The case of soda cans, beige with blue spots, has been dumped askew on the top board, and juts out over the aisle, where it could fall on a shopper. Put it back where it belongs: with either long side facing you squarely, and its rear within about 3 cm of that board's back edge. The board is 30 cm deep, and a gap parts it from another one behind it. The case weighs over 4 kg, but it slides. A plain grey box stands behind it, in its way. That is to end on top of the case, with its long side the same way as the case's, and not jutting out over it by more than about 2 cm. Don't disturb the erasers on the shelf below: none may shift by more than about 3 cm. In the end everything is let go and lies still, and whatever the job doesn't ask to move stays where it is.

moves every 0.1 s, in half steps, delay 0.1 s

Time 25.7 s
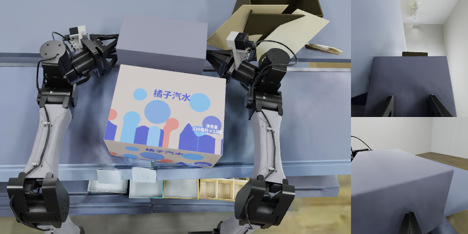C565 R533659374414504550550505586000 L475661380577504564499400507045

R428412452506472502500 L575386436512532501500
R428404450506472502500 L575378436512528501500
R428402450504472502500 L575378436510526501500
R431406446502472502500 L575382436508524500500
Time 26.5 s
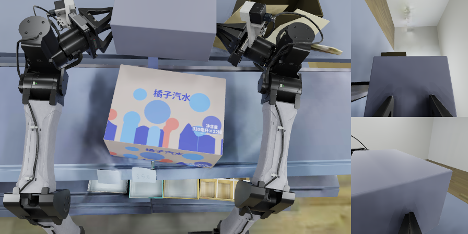C565 R533629371414499551551494586000 L475631375574499567499400499045

R443456395490474503500 L576440390500532502500
R448466377490478503500 L577450372500538502500
R446462381496476502500 L576442374506536500500
R443456391504476502500 L572434379512536501500
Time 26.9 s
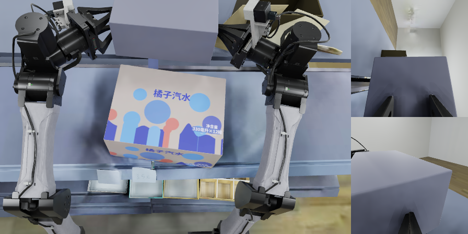C565 R533627367415502552552501585000 L475630372573503568499400506045

R442458413508474500500 L572436391516536501500
R449466403504476500500 L570444379512538501500
R451470397502478502500 L570448373510540501500
R451468399504478500500 L570446375510540501500
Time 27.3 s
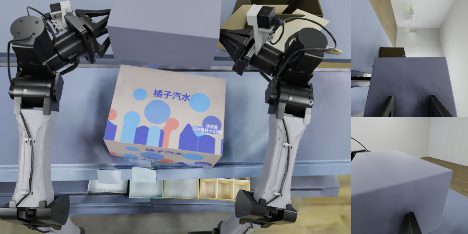C565 R533625361415502553553502585000 L476627368573503568499400505045

R450462409508476500500 L570440383514538501500
R453464398510480501500 L569442367514538501500
R455472408506478500500 L568452377512538501500
R458470384506482500500 L569452355512540501500
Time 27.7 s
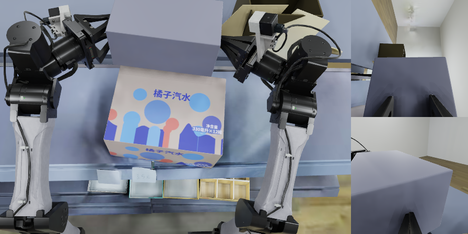C565 R534623355416502554554503584000 L476626363574503567499400506045

R457466398510480501500 L569444367516540501500
R456472412510480501500 L566450381514538501500
R456474424510478501500 L565452393514538501500
R460484410506482500500 L566464377512538501500
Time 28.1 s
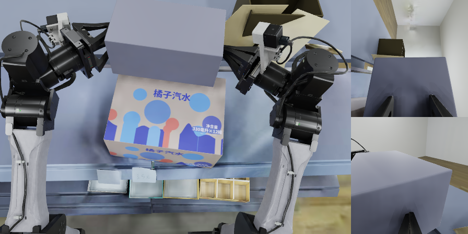C565 R534621348417502556556502583000 L476624356575503567499400505045

R464490384506484500500 L568470351512538501500
R462482388508484500500 L565462355514538501500
R457470402514480499500 L561444371520536501500
R454472422514478499500 L557444393520534501500
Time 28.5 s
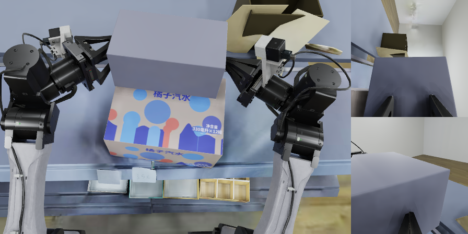C565 R535622341420503559559503580000 L478626349575504566499400507045

R458492412508480500500 L558468383514534501500
R464502388506482500500 L559480361514534501500
R461492390510482501500 L559472365516534501500
R457476398514480499500 L554452377520532499500
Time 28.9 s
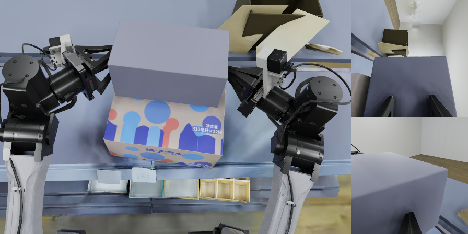C565 R536625336422503562562504578000 L479628343576505565499400509045

R455484402514478499500 L550460386520530501500
R459502402510478501500 L552484386516532501500
R461514408508476500500 L551496392514532501500
R456506414512472499500 L549490402518532501500
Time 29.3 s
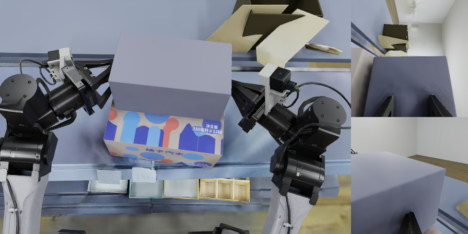C565 R537626329425503566566504575000 L480629335576505565499400508045

R452500425514470499500 L544484416520530499500
R451504431514468499500 L544492428518530501500
R453502438512470499500 L541492440514526501500
R455498442512470499500 L537490448512522501500
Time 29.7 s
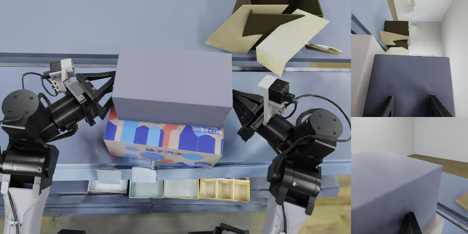C565 R538630327426503568568504574000 L480631331577503564499400505045

R466496456510478501500 L522490465508512500500
R476496467508486500500 L509490480508502502500
R476494469506486500500 L507490482506502502500
R490494469504494500500 L495490484506500502500
